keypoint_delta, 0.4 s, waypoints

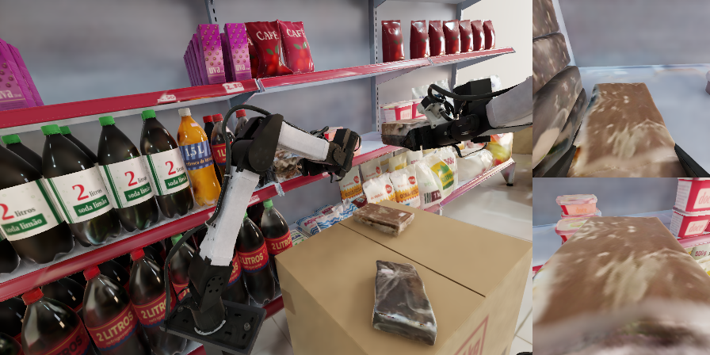R 444 180 674, -13 30 95, 99 1 14, 76. L 115 221 782, -44 14 89, 90 1 44, 77. Camera 827, -6 30 95, 98 18 0

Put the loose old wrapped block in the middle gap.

R500500500540500506459499495 L496491499518502506490502497
